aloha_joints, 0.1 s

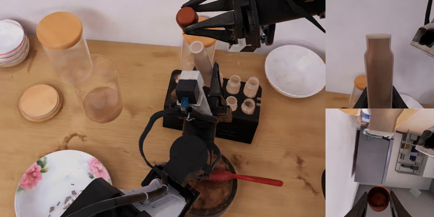R joints 3 117 137 -81 -71 110, 404 -53 392, 12 95 -28, -98 7 -18, 31. L joints -47 116 55 78 -29 -9, 416 -92 238, 93 -28 25, -35 -89 28, 29. Camera 41 42 799, 48 -7 -88, -14 -99 0
[-0.817, 2.024, 0.955, 1.357, -0.500, -0.154, 0.32, 0.046, 2.039, 2.398, -1.418, -1.233, 1.928, 0.34]

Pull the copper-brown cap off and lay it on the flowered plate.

[-0.737, 1.902, 0.868, 1.293, -0.423, -0.219, 0.15, 0.071, 2.024, 2.369, -1.346, -1.127, 1.831, 0.15]
